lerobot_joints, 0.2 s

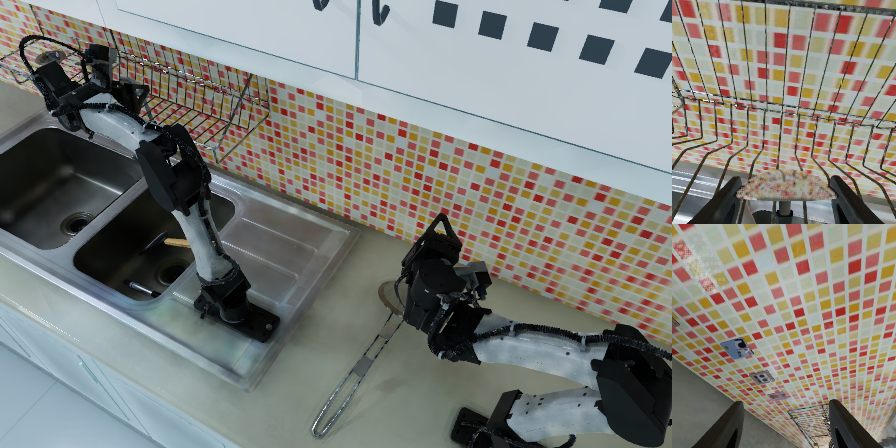R joints 83 63 34 36 68 102, 188 -50 297, 97 26 4, -4 31 -95, 59. L joints 82 99 101 -43 70 35, 214 690 352, 97 12 -22, 14 -99 7, 62. Camera -441 -187 994, 59 32 -74, 48 -88 0
{"right_j1.pos": 83.5, "right_j2.pos": 63.4, "right_j3.pos": 34.0, "right_j4.pos": 35.8, "right_j5.pos": 68.1, "right_j6.pos": 102.3, "right_grip.pos": 63, "left_j1.pos": 81.9, "left_j2.pos": 99.2, "left_j3.pos": 101.0, "left_j4.pos": -42.6, "left_j5.pos": 69.8, "left_j6.pos": 34.9, "left_grip.pos": 66}

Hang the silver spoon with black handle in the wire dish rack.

{"right_j1.pos": 83.5, "right_j2.pos": 63.4, "right_j3.pos": 34.0, "right_j4.pos": 35.8, "right_j5.pos": 68.1, "right_j6.pos": 102.3, "right_grip.pos": 64, "left_j1.pos": 81.3, "left_j2.pos": 99.1, "left_j3.pos": 99.4, "left_j4.pos": -41.3, "left_j5.pos": 70.9, "left_j6.pos": 37.1, "left_grip.pos": 23}
